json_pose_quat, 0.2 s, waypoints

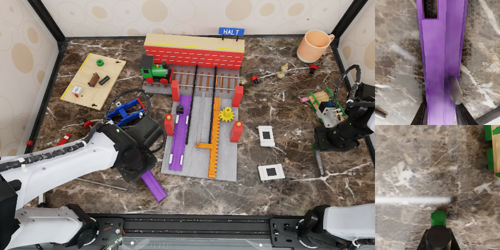R 244 -388 34, 5 2 -100, 0 -100 -2, 18. L 175 166 16, 2 0 -100, 62 -78 1, 33. Camera -3 5 702, 43 3 -90, 1 -100 -3
{"right": {"position": [0.244, -0.388, 0.034], "rotation": [0.008, -1.000, 0.001, -0.026], "gripper": 0.018}, "left": {"position": [0.175, 0.166, 0.016], "rotation": [0.001, 0.944, 0.329, 0.010], "gripper": 0.033}}

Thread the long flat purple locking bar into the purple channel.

{"right": {"position": [0.245, -0.388, 0.034], "rotation": [0.011, -1.000, 0.000, -0.026], "gripper": 0.040}, "left": {"position": [0.173, 0.166, 0.019], "rotation": [-0.001, 0.946, 0.325, 0.008], "gripper": 0.000}}
